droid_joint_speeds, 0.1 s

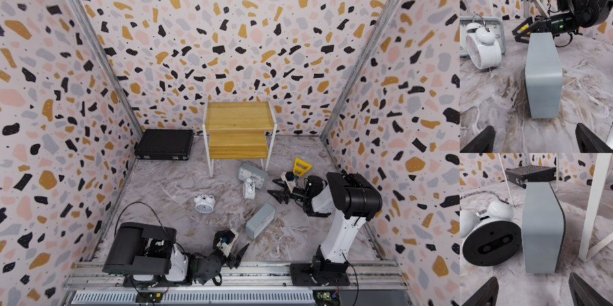R joints -5 112 27 60 -63 -16, 344 -182 59, 47 86 -21, 86 -50 -10, 66. L joints -91 99 10 68 -42 -18, 108 -11 68, 66 -70 -25, -71 -70 8, 80. Camera -110 27 807, 67 -1 -75, -1 -100 0

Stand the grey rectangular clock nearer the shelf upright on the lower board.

[0.01, 0.00, -0.01, 0.01, 0.01, 0.00, 0.29, -0.01, 0.02, -0.02, 0.03, 0.01, -0.04, 0.14]
